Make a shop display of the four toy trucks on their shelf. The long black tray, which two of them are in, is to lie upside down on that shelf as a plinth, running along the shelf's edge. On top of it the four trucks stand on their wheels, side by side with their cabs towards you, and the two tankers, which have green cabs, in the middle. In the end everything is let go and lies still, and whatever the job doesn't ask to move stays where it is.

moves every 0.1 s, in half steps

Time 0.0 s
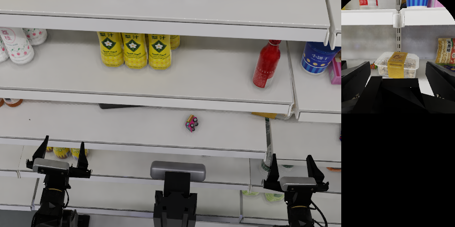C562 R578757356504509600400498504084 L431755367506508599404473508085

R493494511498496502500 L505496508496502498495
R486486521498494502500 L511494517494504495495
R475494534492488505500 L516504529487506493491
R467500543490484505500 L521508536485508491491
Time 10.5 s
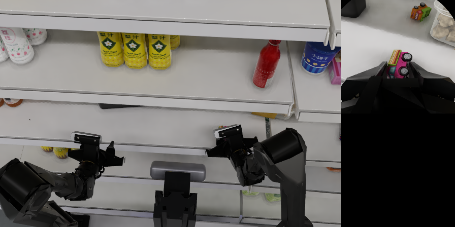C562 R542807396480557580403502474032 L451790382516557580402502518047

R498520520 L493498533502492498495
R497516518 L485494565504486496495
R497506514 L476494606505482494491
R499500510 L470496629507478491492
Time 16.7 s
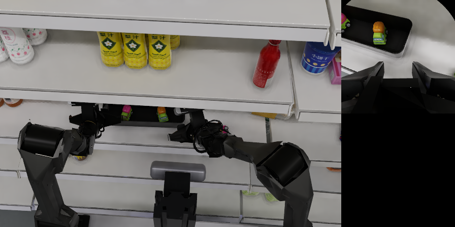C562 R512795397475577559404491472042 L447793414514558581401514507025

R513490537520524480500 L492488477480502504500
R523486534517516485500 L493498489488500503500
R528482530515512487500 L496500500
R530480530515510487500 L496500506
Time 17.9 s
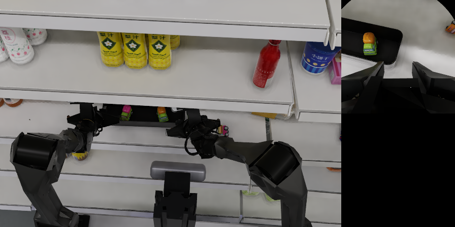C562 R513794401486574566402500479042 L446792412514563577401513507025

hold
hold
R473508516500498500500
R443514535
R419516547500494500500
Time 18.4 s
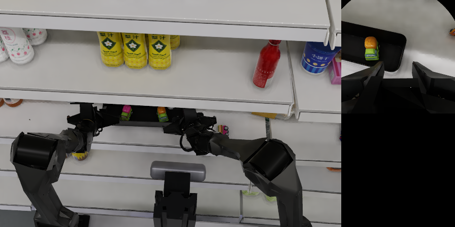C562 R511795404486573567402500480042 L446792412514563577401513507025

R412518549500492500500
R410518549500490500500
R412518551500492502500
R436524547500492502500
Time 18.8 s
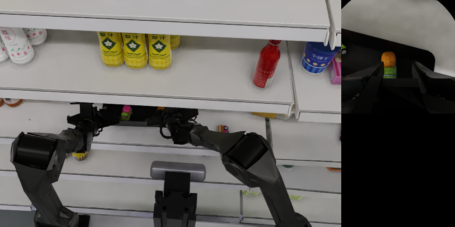C562 R497801415486574566403502477042 L446792412514563576401513507025

R457528542500494504500
R472520528500494504500
R480510522502496506500
R481496514502496506500
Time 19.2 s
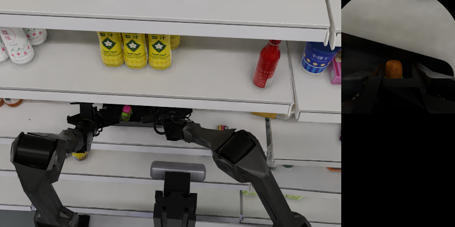C562 R494807419487574566403503477042 L446792412514563576401513507025

R482490505500494506500
R484490499500494506500
R486488499500494506500
R486488499500494506500
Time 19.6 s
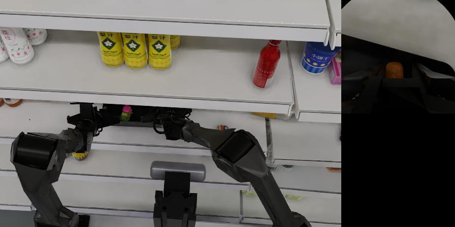C562 R493807420486574566403503477042 L446792412514563576401513507025

R486488499500494506500
R488490499500496506495
R490490499500496504495
R494490500502498502491
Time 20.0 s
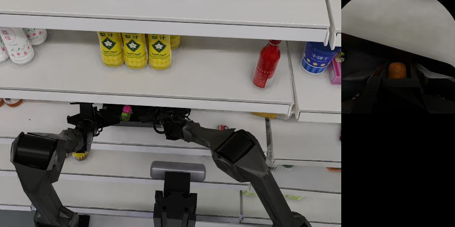C562 R492807419484574565403501475037 L446792412514563576401513507025

R498492500502500502491
R500492500500500502491
R498492500500500502491
R500494500502500500491
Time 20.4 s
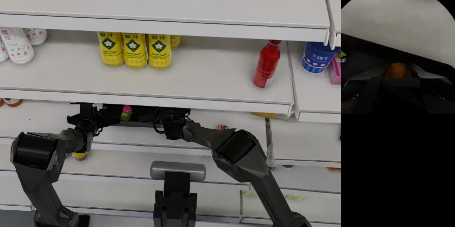C562 R492806419484574565403501475027 L446792412514563576401513507025

R502498500500500500491
R502500500500500500495
R500500500500500500495
R500470500506502502495
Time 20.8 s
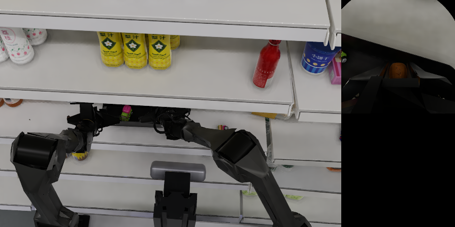C562 R492806419483574566403501475026 L446792412514563576401513507025

R502440500510500503505
R499416492518500505500
R497408484522500504500
R509438457508498499500
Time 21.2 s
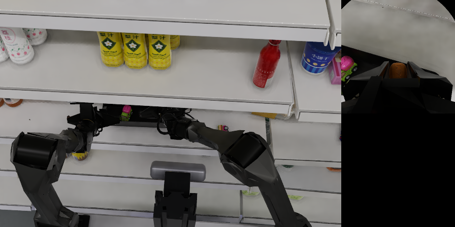C562 R492793418481567571403499475026 L446792412514563576401513507025

R518468430492496495500
R537496407475492488500
R547510392465490485500
R554522393461486485500
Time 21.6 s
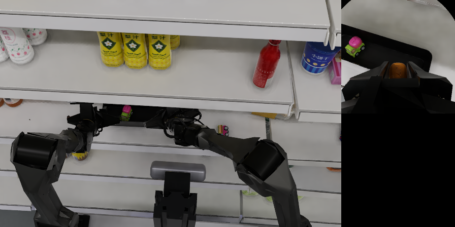C562 R498788404481576562404499471026 L446792412514563576401513507025

R556528401459482487500
R558534419463480493500
R561534437466478499500
R586530471482482505500
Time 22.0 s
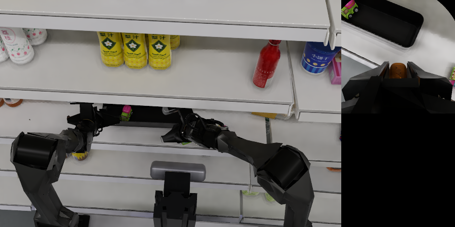C562 R508790392481587546407498464026 L446792412514563576401513507025

R602524500497484510500
R628514522519496511500
R643506535537506509500
R645502526547518506500
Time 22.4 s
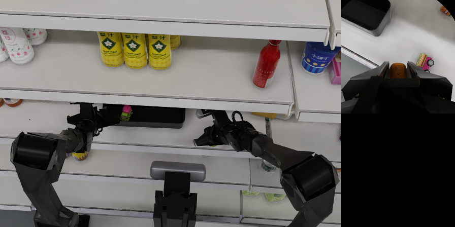C562 R530791390476585547409496459026 L446792412514563576401513507025

R644500518550526504500
R621516526538536503500
R604532540526544504500
R564544551510540503500
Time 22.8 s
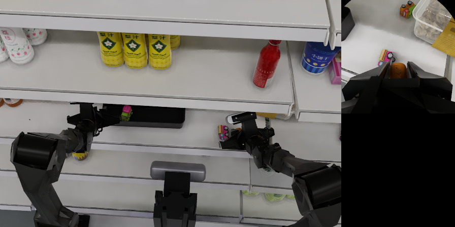C562 R552793393484573567403501476026 L446792412514563576401513507025

R534554553496532502500
R515544541494520500500
R509526533500512500500
R508518521502508500500
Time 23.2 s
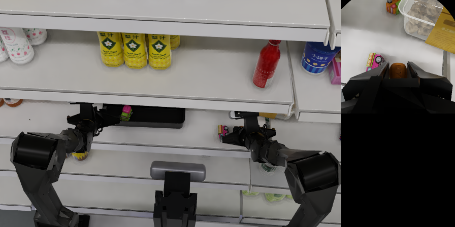C562 R554798396489575566401499485026 L446792412514563576401513507025

R507514517504506500500
R507512517504506500500
R507512517504506500500
R505508516504506500500
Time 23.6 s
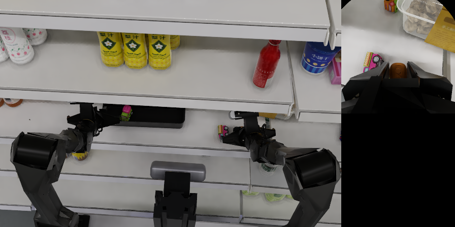C562 R555799397491575566401500486026 L446792412514563576401513507025

R503502514
R503498508
hold
hold
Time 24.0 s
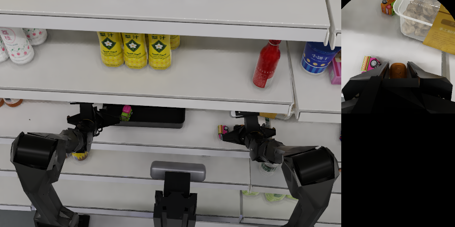C562 R556799399492574567401500488026 L446792412514563576401513507025

hold
R502510506 L516502505495514508508
R507522511 L533504509487526515508
R511530515 L543506513482536522512
R513530517 L547508510480538526509
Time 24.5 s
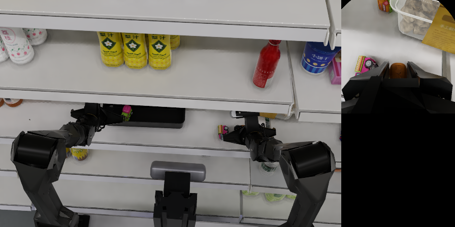C562 R557803400492574567401500488026 L449793413518567572402508517037

R507524515 L532508503485526517500
R503520514 L518506499493514509500
R501510508 L508504495496504502500
R500502504 L504502498
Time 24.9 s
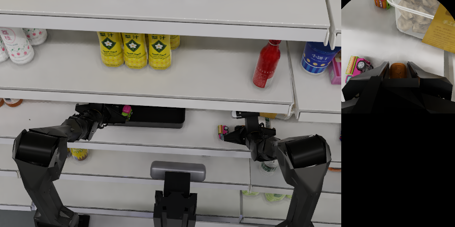C562 R558807402492574567401500488026 L453794414520573566404502528041

R500498502502498500514 L504500498
R500498502502498500510 L504500498
L504498498
hold
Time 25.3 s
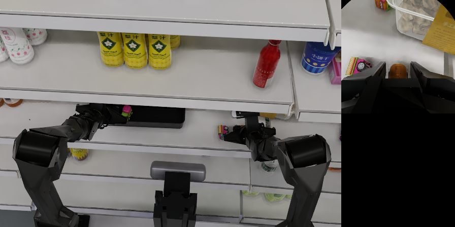C562 R558807402492574567401501487037 L453794414520573565404502528041

hold
hold
R503484484
R503468468
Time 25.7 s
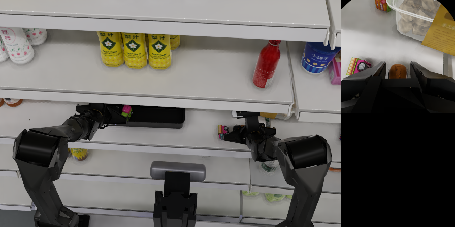C562 R558805402491573568401500487037 L453794414520573565404502528041

R505464461
R505472459
R501488468
R500498478494500498500
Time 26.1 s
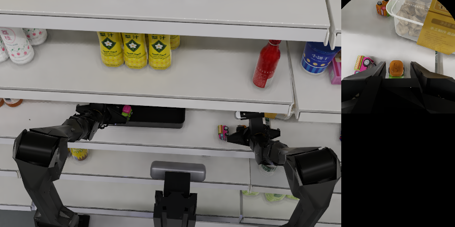C562 R559799398492572569401500488037 L453794414520573565404502528041

R499506484494500498500
R499508486
R497506488
R497506488
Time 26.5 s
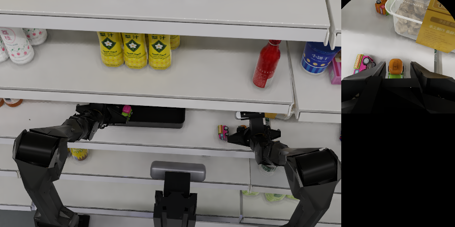C562 R559799398492573568401500489037 L453794414520573565404502528041

R497506490
R497506492
R500502496
hold
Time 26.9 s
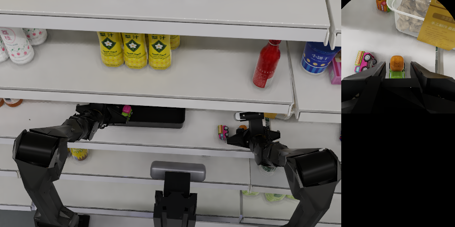C562 R559800396492574567401500488037 L453794414520573565404502528041

hold
hold
hold
L518510505
L537518509
